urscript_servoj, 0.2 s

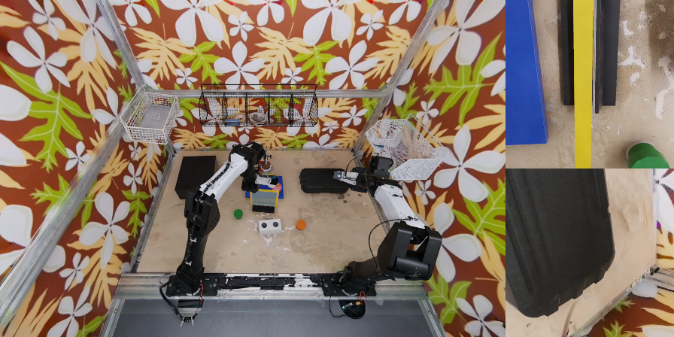R joints -16 85 65 -26 -11 -90, 408 -384 173, 70 0 -72, 71 -18 69, 40. L joints -31 122 120 -84 9 64, 351 63 146, -3 -16 -99, -100 10 1, 5. Camera -125 60 896, 63 1 -78, 0 -100 -1
servoj([-0.2760, 1.4805, 1.1320, -0.4545, -0.1834, -1.5760]) # right
rq_move(145) # right
servoj([-0.5485, 2.1311, 2.0961, -1.4597, 0.1578, 1.1150]) # left
rq_move(242) # left

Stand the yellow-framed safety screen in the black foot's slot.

rq_move(143) # right
servoj([-0.5477, 2.1261, 2.0964, -1.4650, 0.1578, 1.1158]) # left
rq_move(166) # left
